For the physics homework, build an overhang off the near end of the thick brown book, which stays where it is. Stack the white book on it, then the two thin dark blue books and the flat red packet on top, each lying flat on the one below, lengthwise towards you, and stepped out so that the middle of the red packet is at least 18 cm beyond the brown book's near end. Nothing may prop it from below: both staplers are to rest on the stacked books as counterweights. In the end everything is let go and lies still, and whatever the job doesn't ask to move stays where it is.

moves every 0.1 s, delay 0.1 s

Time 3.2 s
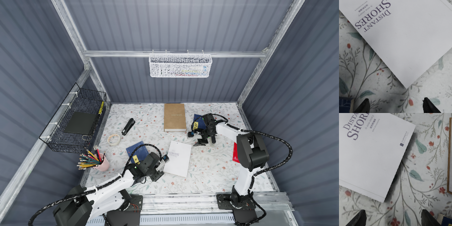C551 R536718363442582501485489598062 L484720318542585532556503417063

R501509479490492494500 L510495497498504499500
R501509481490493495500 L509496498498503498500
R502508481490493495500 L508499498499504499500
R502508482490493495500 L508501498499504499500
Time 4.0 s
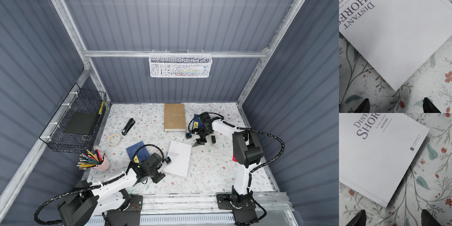C551 R534719362447584492474492596062 L486723315542587525553499415063

R504507482491498496500 L506495502502502498500
R504506483491498497500 L505495501
R503506484492498497500 L504496501
R503504488494499498500 L504496501
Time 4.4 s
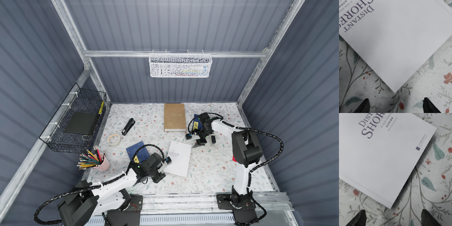C551 R535720360448585489473496596062 L487722315543587526552499415063

R502501492496500499500 L503497501
R501500496 L502497501
R501500498 L502497502
L501497502
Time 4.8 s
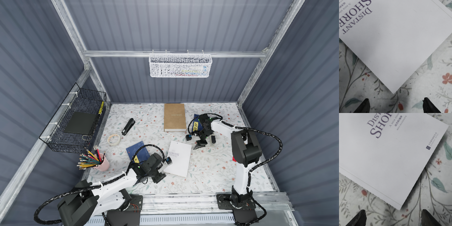C551 R535721357450585485472500596062 L487722315544586525551500414063

L501497501
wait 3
R501502501 L501501502
R502505502 L501502503
R503508503 L502504504
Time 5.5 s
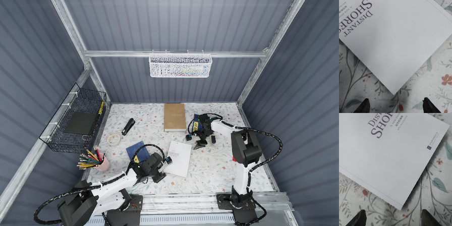C551 R535721357450585485472501596062 L488721316544586526551500414063

R503510503 L502506505
R503511503 L502507505500501500500
R503509503 L501506504
R503509503 L500507503
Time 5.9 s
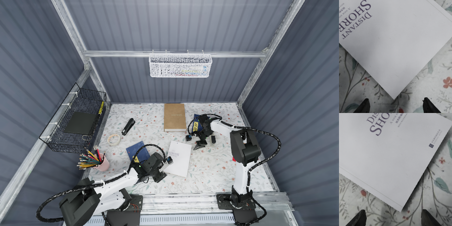C551 R536723357450585484472501596062 L489722316545586526550500413063

R502510502 L499510502
R502511501 L497513501
R502511500 L495516499498499502500
R502512499 L494518498498499502500
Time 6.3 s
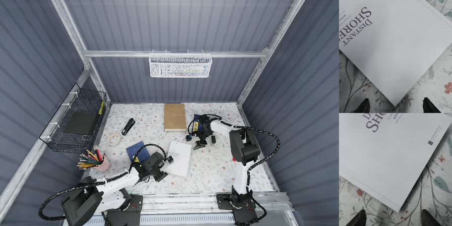C551 R536724358450585484471501596062 L490722318547584527549500413063

R502513499 L492520496497499503500
R502513499 L491521495497499503500
R502514500 L491521495497499503500
R502514500 L492521495498499502500
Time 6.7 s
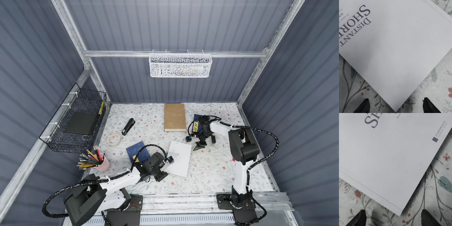C551 R536726358450585484471501596062 L491725318546584527549500413063

R502513500 L492520495498499502500
R502513500 L492520495498499502500
R502513500 L492519496498499502500
R502513500 L492519496498499502500
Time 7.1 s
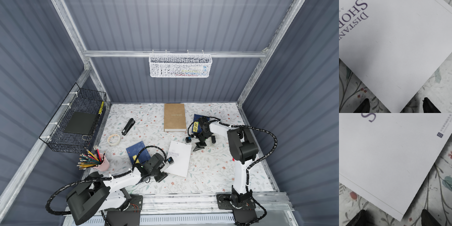C551 R536729358450585484471501596062 L491727318547584527549500413063

R503515499 L491520495498499503500
R503518498 L491520495497499503500
R503519498 L491520495497499503500
R500500500500500500500 L500500500500500500500
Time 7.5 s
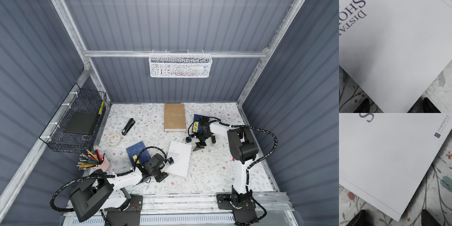C551 R536729358448584485472500596062 L491729319548584527549500413063

L500500500500500500500
L498501499
L498502500
L498502500
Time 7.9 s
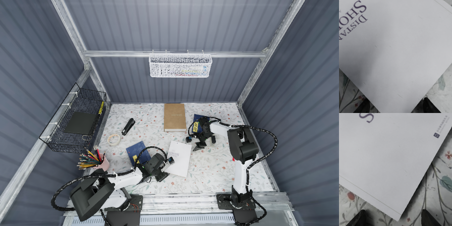C551 R536729358448584485472500596062 L492729319548583528549500413063

R502504497499500497488 L489505495497498505487
R503507494498500495488 L480508489494497508487
R501507491497500496488 L483506493495497507488
R498507487496499497494 L490504497497497505495
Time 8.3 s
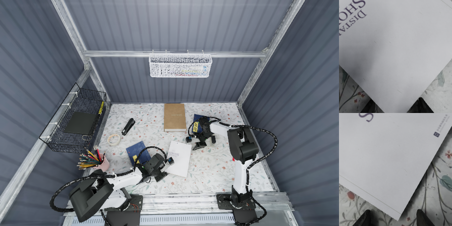C551 R536729358448584485472500596049 L491729318547584526549500413049

R498509483495499496495 L494505501498497504495
R498511479493499496500 L495505502499497503500
R496512474491498497500 L498503505500497502500
R496512470489498497500 L501501508502497501500
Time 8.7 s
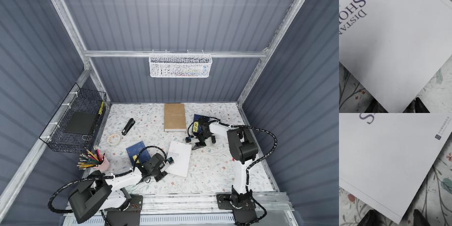C551 R535729358449584485471500596044 L491728318546585526549500413043

R498512471489498498491 L500500509502497500491
R501512473489499498491 L499499508503497499491
R501510475489499498487 L501496508503497498485
R500508475489500499488 L503494510504497497488
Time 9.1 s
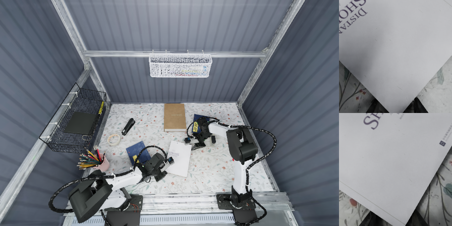C551 R534729357449584484470500595039 L491728318545585526549500413039

R497505475489500501491 L508488514507498494490
R493501475490499503500 L514482518509498492494
R491498476490499504500 L518476521511498489494
R489494477491499506500 L521470524512498487494
R488491478491499506506 L522467525513498486504
R488488478491499507500 L523465525513498486500
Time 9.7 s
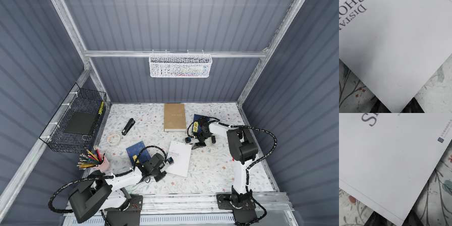C551 R535729357449585484471500596032 L490728318545586525549500413034

R487483478491499507500 L524461526513498486500
R487478479492499507500 L524458526513498486500
R487472478492499507500 L523455525513498486500
R487465478492498507500 L522452524512498487500
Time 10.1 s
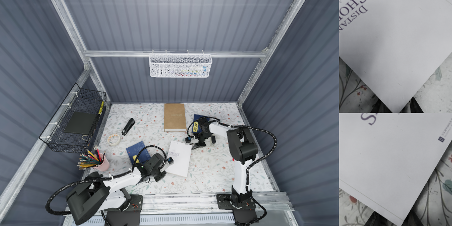C551 R535729357449585484471501596031 L490727317545585526549500413032

R486458479492498507500 L521448524512498488500
R486454479492498508500 L521446524512498488500
R485456480494498508500 L522445525512498487500
R484459482495498509500 L523446526513499486500
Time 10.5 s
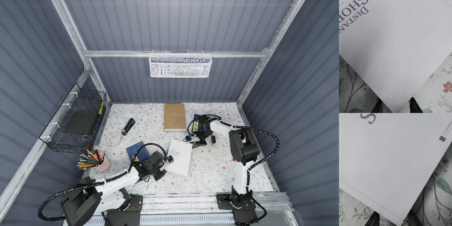C551 R535723357450585483471502596031 L490720318546585526550500413032

R483466482495498509500 L523454525513499486500
R483472482495498509500 L522460525513499486500
R483476481495498509500 L523463525513499486500
R483477481494498509500 L523464525513499487500
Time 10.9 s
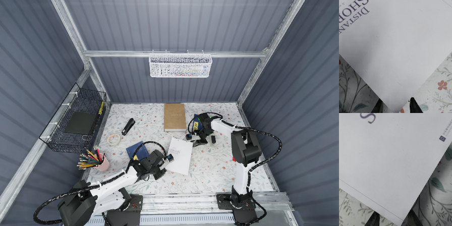C551 R536720357450585484471501596031 L490717318546585527550500413031

R483477482495498509500 L523465525513499487500
R483477482495498509500 L523465525513499487500
R483477482495498509500 L523465525513499486500
R483477482495498509500 L522465525513499487500
R483473481493499509500 L522461527513500486500
R483469480492499509500 L522457529513501486500
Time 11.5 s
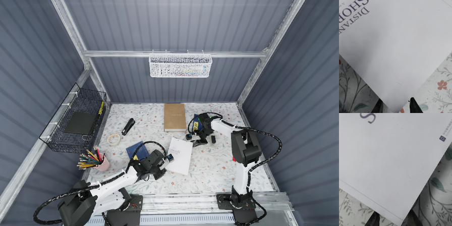C551 R536719357450585484471502596031 L490717318546585526550500413031

R484470484491501509500 L522461533512503488500
R485472487491503509500 L522467536512505489500
R485479489489504509500 L522468541512507489500
R484484490488504508500 L521469543512508489500
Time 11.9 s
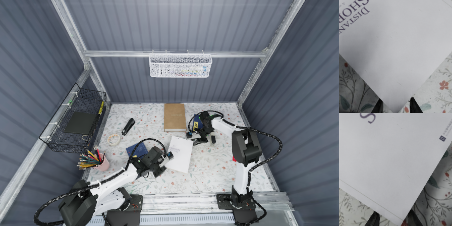C551 R536717359450585485473502596031 L490714321547585525548500412031

R482484492488504509500 L520468545513509489500
R481486492488503509500 L520468545514510489500
R481486491488504510500 L521468546514510488500
R480485492488504510500 L521468547514511488500
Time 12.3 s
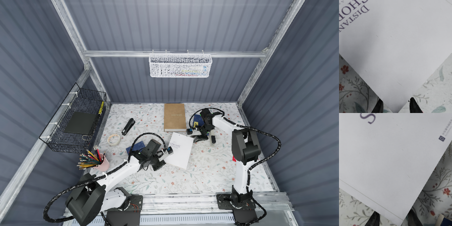C551 R537716364449585488479501598031 L489714328547585523544500410031

R479485492488504510500 L521468548514512488500
R478485493488504510500 L521469548514512488500
R477485493488504511500 L521470548514513488500
R477485493488503511500 L522470548514513487500
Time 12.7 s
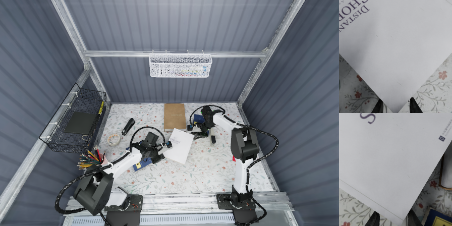C551 R538715370449585491485501599031 L488713337548585520538500408031

R476485493488503511500 L522471549513513487500
R474485493488503511500 L522471548513514487500
R473485493489503512500 L523472548512515487500
R472485493489503512500 L524473547512515486500
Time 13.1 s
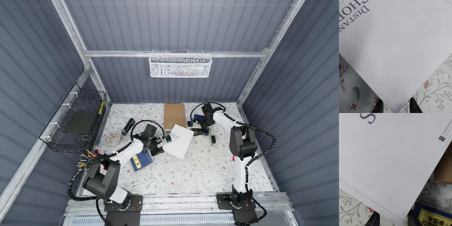C551 R539714377448585495492501600031 L486712347550585517532500405031

R470485494489503512500 L525474547511515486500
R468484496489503512500 L525475546511516486500
R467484497490503513500 L525476546510516486500
R466484497490503513500 L526477544509517485500
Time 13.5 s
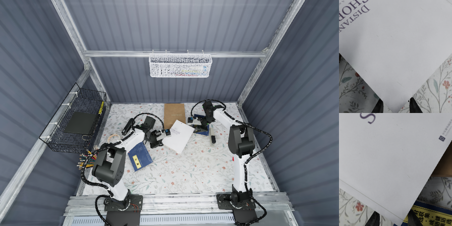C551 R540714384448585499500501600031 L485712358550585513524501403031

R466484498490503513500 L527478543508517485500
R464483500491502513500 L528479542507517484500
R463483500491502513500 L529480540506517484500
R463483498492502513500 L531481535505517484500
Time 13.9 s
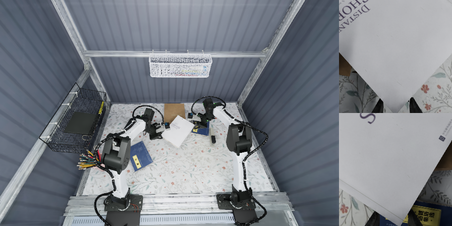C551 R541714391448585504509501600031 L484712371551586509516501401031

R462484492492500514500 L532481525505515484500
R461484490492498514500 L532482519504514483500
R459483490493497514500 L533483514503513483500
R458483491494496514500 L534483514502512483500
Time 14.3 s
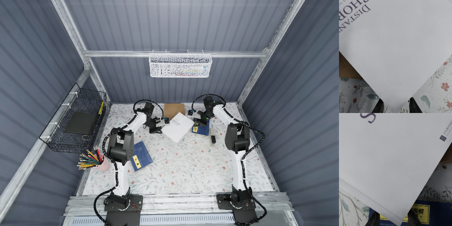C551 R542714396449586506516502599030 L483711381551586506509502400030

R459483490495496514500 L535484510502511483500
R459483488496495515500 L536484507502510482500
R459482487496494515500 L536484506502509482500
R458482488497494515500 L537484507502508482500
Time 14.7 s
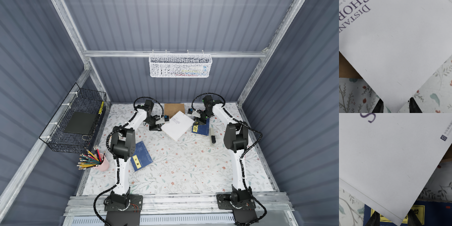C551 R542714398449586507519503598030 L483711385550586505506502400030

R458481489498493515500 L537484508503508482500
R458481488498493515500 L537484507503507482500
R457481487498492515500 L537484505502507481500
R457482486498492515500 L536484503502507482500
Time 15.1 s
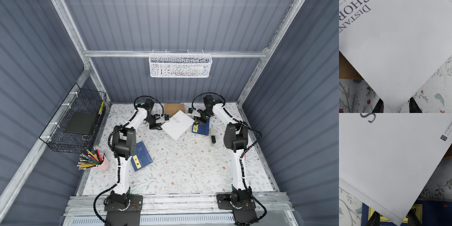C551 R542714399449586508520503598030 L483711387550586505505503400030

R457482485498492515500 L536484502502507482500
R457482484498492515500 L537485501502506482500
R457482484498491515500 L536485501502506482500
R457482484498491515500 L537485501502506481500
R457482484498491515500 L536485501502506482500
R456482484498491515500 L537485501502507482500
R454483483498490515500 L536483503505505481500
R452485483498488515500 L535481505508503480500
R449488485499487515500 L534485505508503480500
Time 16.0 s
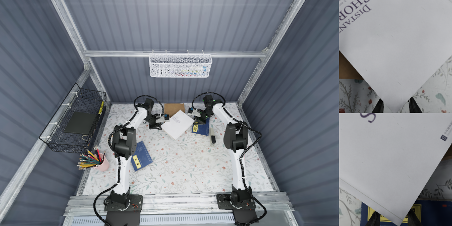C551 R542714400449586508520503598030 L483711387551586505504503400030

R447490487501485516500 L534486504509502480500
R447492486501487516500 L534483502507503481500
R448493485501488516500 L533482501506504482500
R449492483500488516500 L533479501505505483500
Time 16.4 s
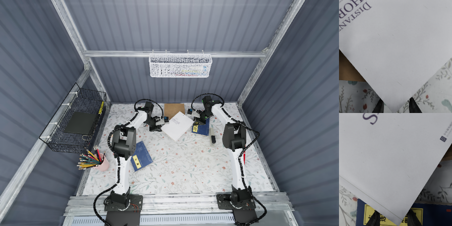C551 R542717400449586506518504598029 L482717387551585507507504400030

R450494481498489515500 L533481499504505483500
R460496484499491512500 L525487497501503487500
R470499489499493509500 L516493495499501490500
R480500493500495505500 L508498492496500494500
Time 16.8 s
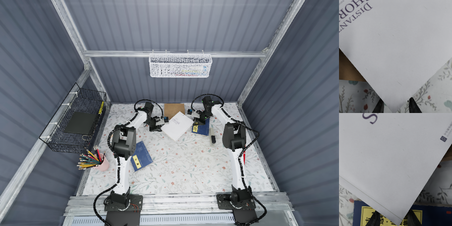C551 R542718401449586507518503598029 L482718387552585508507505400030

R491501497501497502500 L500504489494499498500
R496497500502498501514 L495506487493498500514
R502492502503500500511 L491509485492498502510
R502489502503500500517 L490505485492498502517
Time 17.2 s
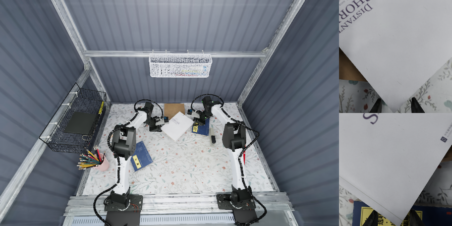C551 R542718401449586507518503598038 L482718387552585508508504400038

R503486502503500500511 L491501484492499501511
R501478502503499500506 L492493485492499501507
R500471503503499501500 L492483487493499501500
R499463498505505498460 L495478492495501500500
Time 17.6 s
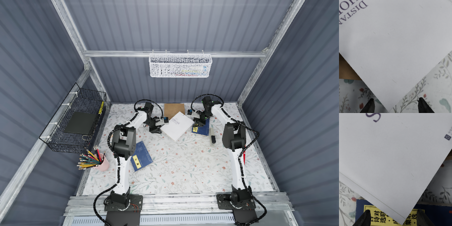C551 R542717400450586506518504598051 L482717386551586505508502400051

R498463491506512495460 L497479495496503500500
R498471484506518492467 L497487492495502500500
R493470488510520490487 L496498488493501500500
R490475495513521490500 L495508484491500500500
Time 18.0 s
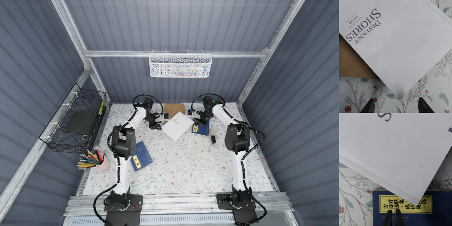C551 R543713394458590508527504596001 L482709389552585508505506400051

R491484499514522489500 L495509485491500500500
R495494502513521491500 L495509487492500500500
R497496505512519493500 L496509488492500500500
R498494509512516495500 L496508490493500500500
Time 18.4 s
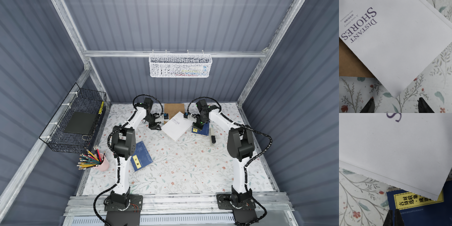C551 R540713387472594518541495591000 L482709387551586505505503400051

R499488512512512497500 L497507493495499499500
R498486512512509499500 L499507495496500499500
R497485511511506501500 L500506497
R497487510510505502500 L501506497
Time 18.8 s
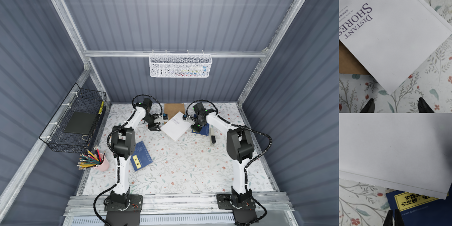C551 R540717387481595523550489586000 L481709385551586502505499400051

R496489509509504502500 L501504498
R495488509509503502500
R494485509509502503500
R494483509509502503500
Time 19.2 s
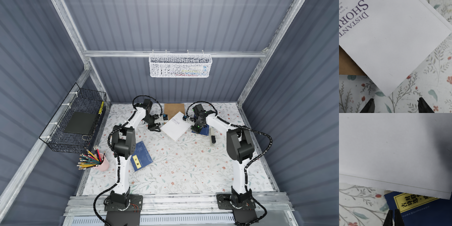C551 R541719387483595525552487585000 L481711385551586500505497400051

R495482509508502503500
R495481509508501503500
R494481509508501503500
R495483507507501503500
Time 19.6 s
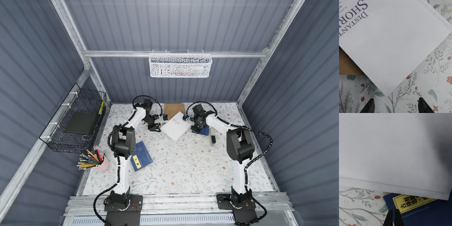C551 R541718388483595527553486584000 L481711385551586500505497400051

R496489505505501502500
R498496503
R500502501
R501504499
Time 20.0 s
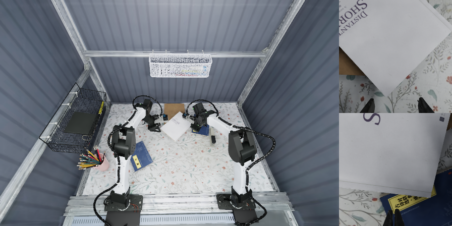C551 R539713390481592533554482582000 L481711385551586500505497400051

R501504499
R501503499
R500502500
R500502500
R500502500
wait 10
R501506501 L498508504
R501509502 L496514507501501500500
R501512502 L496519509
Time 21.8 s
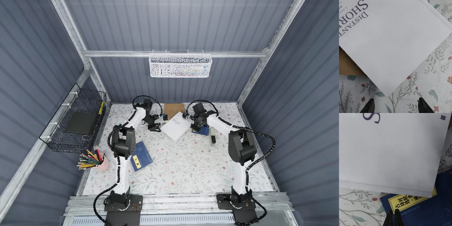C551 R539714389481593533554482582000 L481711385552586501505498400051

R501512503 L495523509499502500500
R502511503 L494526508
R502511502 L495524506
R502512500 L497517506
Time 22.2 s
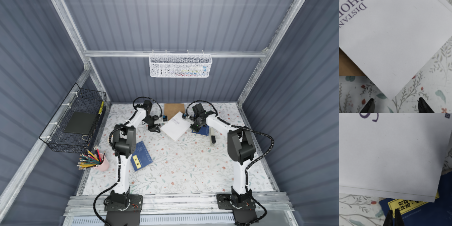C551 R539716390481593533554482582000 L480716386551586499503498400051

R502513499 L499513506
R502513500 L499514504
R503512500 L499516502
R502511501 L498518501
